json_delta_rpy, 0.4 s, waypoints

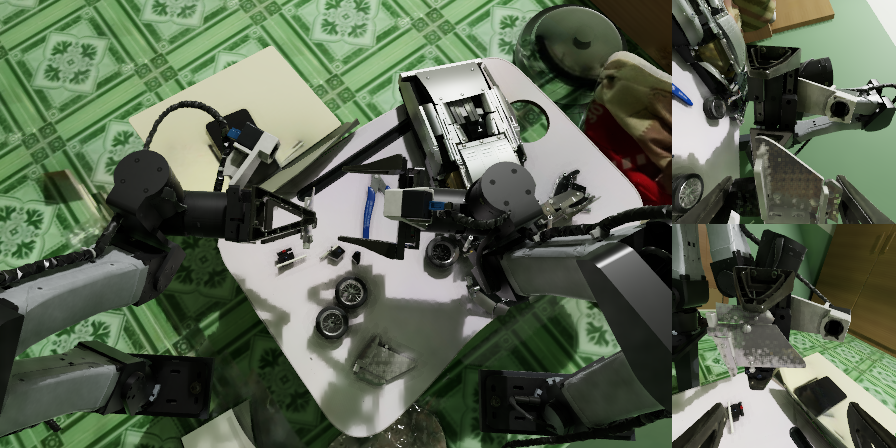R 240 1 152, 4 100 -1, 97 -4 26, 85. L 213 54 170, -1 -100 -5, -19 -5 98, 74. Camera 59 -3 728, 26 4 -97, 4 -100 -2

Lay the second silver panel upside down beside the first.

{"right": {"position": {"x": -4.9, "y": -13.2, "z": -10.3}, "rotation": {"roll": -7.7, "pitch": 4.3, "yaw": -2.0}, "grip": 0.93}, "left": {"position": {"x": -36.1, "y": 2.9, "z": -32.5}, "rotation": {"roll": 15.4, "pitch": -0.9, "yaw": -5.1}, "grip": 0.74}}
